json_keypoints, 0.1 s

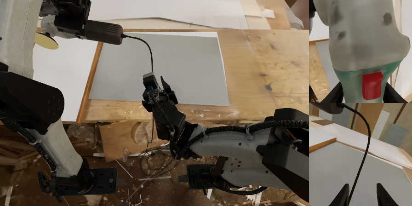R 290 -19 169, 99 13 -7, 15 -94 32, 42. L 426 208 277, 40 11 -91, 91 -18 38, 56. Camera -11 6 608, 45 -4 -89, -4 -100 2
{"right": {"points": [171.8, -34.8, 177.4, 285.9, 9.5, 158.7, 294.9, -48.3, 178.3]}, "left": {"points": [377.7, 194.6, 385.9, 460.2, 201.4, 291.2, 391.5, 215.3, 262.5]}}

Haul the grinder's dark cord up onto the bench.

{"right": {"points": [208.2, -25.3, 187.5, 325.0, 15.3, 180.8, 330.4, -43.8, 194.2]}, "left": {"points": [377.6, 194.6, 385.8, 441.6, 205.2, 283.3, 410.2, 211.5, 270.2]}}
